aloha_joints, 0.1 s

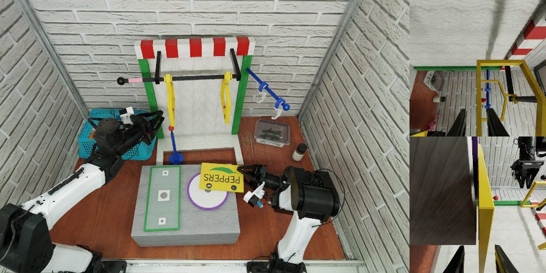R joints -11 109 25 86 -81 -88, 318 -195 147, 34 94 0, 0 0 100, 34. L joints -19 82 57 24 21 -90, 415 94 346, 76 -65 0, 1 0 100, 23. Camera -115 -57 903, 62 0 -78, 0 -100 1
[-0.339, 1.424, 0.998, 0.425, 0.363, -1.572, 0.25, -0.190, 1.894, 0.433, 1.501, -1.410, -1.544, 0.38]

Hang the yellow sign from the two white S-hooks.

[-0.339, 1.424, 0.998, 0.425, 0.363, -1.572, 0.26, -0.189, 1.894, 0.434, 1.505, -1.410, -1.543, 0.18]
